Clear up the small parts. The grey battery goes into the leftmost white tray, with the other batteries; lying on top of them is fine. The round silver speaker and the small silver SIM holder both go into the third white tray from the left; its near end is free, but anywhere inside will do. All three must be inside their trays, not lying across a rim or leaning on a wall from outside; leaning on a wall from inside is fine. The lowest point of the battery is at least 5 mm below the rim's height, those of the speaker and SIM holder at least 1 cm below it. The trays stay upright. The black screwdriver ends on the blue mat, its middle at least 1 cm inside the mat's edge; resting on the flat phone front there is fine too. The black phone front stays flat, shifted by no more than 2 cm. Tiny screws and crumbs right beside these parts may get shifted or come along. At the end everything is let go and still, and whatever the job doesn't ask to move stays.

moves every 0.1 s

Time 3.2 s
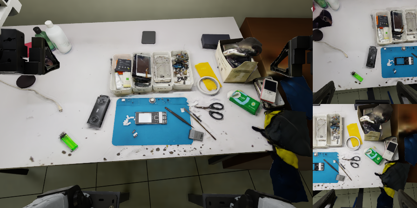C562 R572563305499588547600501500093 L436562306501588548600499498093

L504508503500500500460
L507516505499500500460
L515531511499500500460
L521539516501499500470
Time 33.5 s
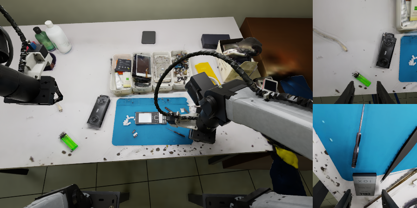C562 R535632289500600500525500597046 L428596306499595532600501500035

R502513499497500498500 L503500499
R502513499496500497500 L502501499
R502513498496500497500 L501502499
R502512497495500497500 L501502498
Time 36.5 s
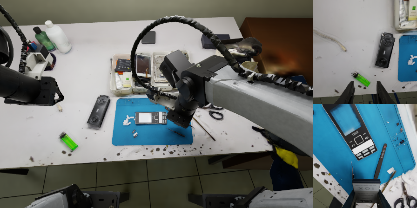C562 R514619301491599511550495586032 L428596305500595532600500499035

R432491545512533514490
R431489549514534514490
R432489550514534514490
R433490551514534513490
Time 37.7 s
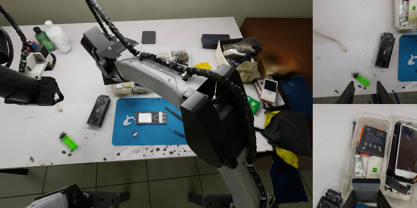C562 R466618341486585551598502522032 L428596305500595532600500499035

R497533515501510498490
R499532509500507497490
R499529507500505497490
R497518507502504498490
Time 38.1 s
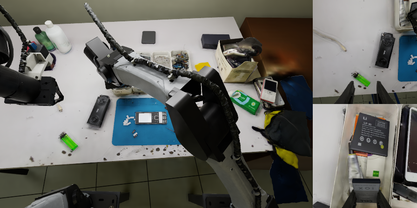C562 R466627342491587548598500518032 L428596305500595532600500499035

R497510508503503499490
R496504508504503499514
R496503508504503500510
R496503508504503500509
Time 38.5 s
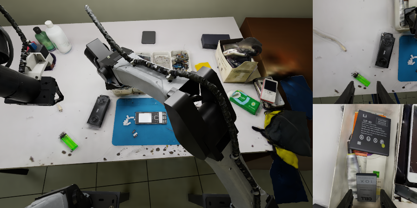C562 R466628342491587548598500518042 L428596305500595532600500499035

R497504508504503499500
R497504508504503499500
R497504508504503499500
R497504508504503499500
R497504508503503499500
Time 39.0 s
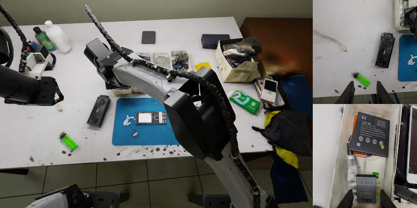C562 R466628343492587549599500517041 L428596305500595532600500499035

R497496507504502501500
R497487506505502502500
R498467506508502504500
R498448506510502507500
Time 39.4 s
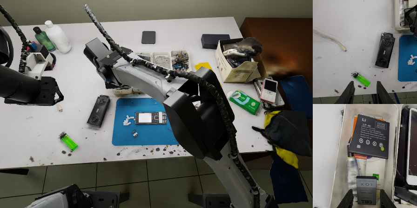C562 R466627343492586550599500516041 L428596305500595532600500499035

R519441496509502506500
R538440485506502505500
R555451474502501502500
R561461476500501501500
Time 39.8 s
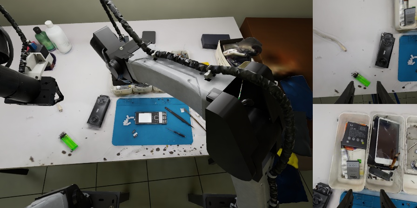C562 R479612336491585552599502515041 L428596305500595532600500499035

R561472474498500500500
R559478471497499499500
R558480468496498498500
R557480467495497498500
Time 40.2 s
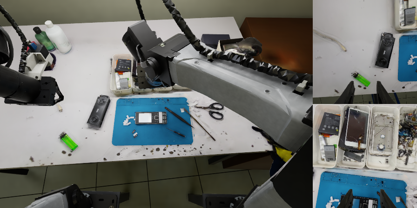C562 R500606327493588548599501513041 L428596305500595532600500499035

R549482471496497498500
R541486475496497498500
R523494483497497498500
R510499489498497499500
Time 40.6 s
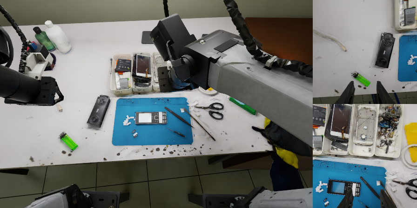C562 R512601321494589545599500513041 L428596305500595532600500499035

R502502494498497499500
R501501496
R501499498
R500499499
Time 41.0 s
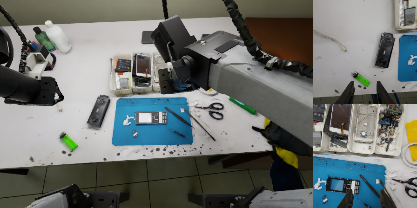C562 R512601320494590544599499515041 L428596305500595532600500499035

R500498499
R500498499
R500498499
hold
R500498500
hold
hold
R500498500
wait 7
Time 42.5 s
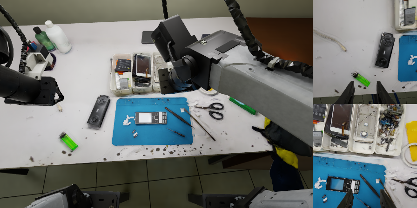C562 R512601320494590544599499515041 L428596305500595532600500499035

hold
hold
hold
hold
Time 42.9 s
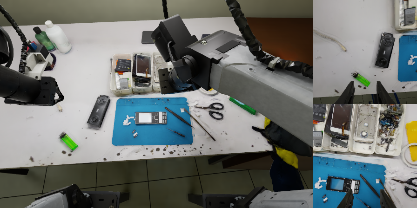C562 R512601320494590544599499515041 L428596305500595532600500499035

hold
hold
hold
hold
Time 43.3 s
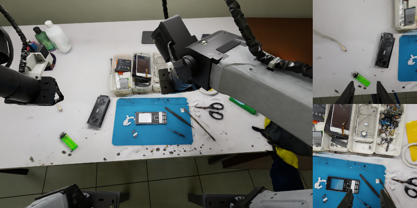C562 R512601320494590544599499515041 L428596305500595532600500499035

hold
hold
hold
hold
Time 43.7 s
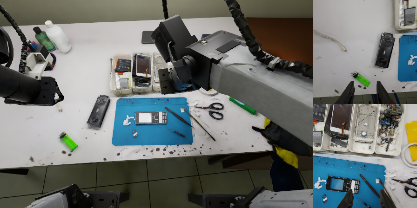C562 R512601320494590544599499515041 L428596305500595532600500499035

done
